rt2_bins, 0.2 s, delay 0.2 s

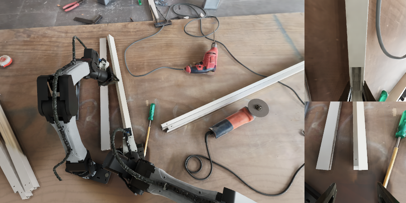R 133 156 107, 51 39 -77, 47 -87 -13, 62. L 460 349 40, 35 -46 -82, 40 -71 57, 18. Camera 47 28 814, 40 11 -91, 26 -96 0

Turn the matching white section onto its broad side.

0 128 128 128 128 128 128 86 127 128 123 128 129 129 255
